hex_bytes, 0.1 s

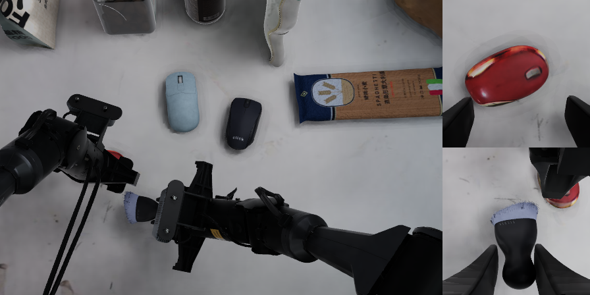R -91 919 190, -69 69 22, 20 -10 97, 28. L -199 931 261, 5 99 9, 94 -1 -33, 78. Camera 987, 0 95 31, 100 0 0

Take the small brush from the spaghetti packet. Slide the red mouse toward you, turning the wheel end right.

7FD7FC800800800800FFF80980B8078547D654A374
